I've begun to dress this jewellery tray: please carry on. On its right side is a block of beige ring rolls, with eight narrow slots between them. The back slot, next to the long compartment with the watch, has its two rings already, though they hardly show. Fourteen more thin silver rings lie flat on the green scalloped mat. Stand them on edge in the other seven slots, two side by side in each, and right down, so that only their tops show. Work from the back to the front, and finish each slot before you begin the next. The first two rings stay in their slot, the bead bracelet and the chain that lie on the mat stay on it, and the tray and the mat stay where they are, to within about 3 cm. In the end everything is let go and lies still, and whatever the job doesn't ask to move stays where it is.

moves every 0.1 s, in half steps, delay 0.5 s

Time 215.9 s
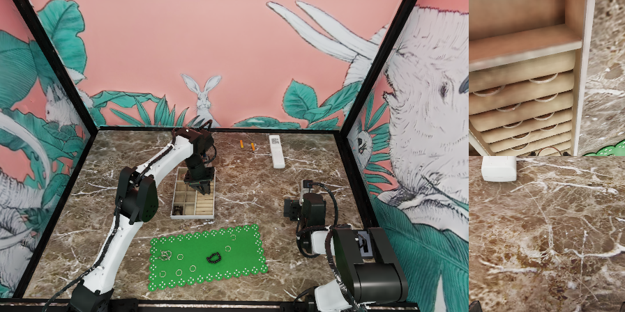C551 R564709369512556582599491492091 L476712374523594474597475497018

hold
hold
hold
L499510498498500501500
L498522497495500504500
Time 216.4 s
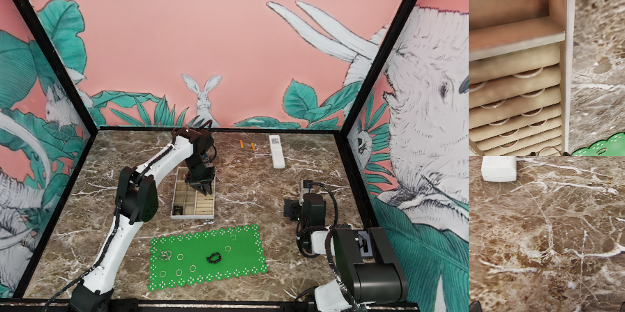C551 R564709369512556582599491492091 L478712373526592472596472498018

L498526497495500504500
L498528494494500505500
L498524494495500504500
L498516497
L498512497
L498512497
L498512497
L498512497
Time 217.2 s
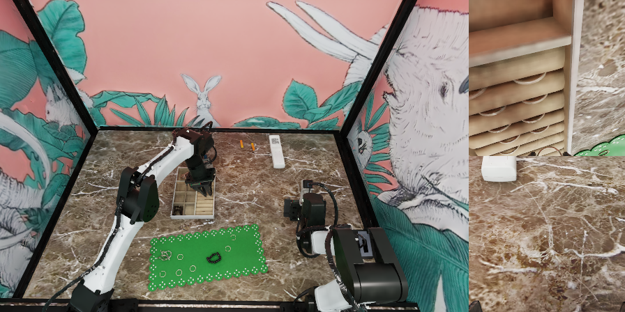C551 R564709369512556582599491492091 L477714373526592470596472498018

L498512497
L498512497
L499510498
L500506500
hold
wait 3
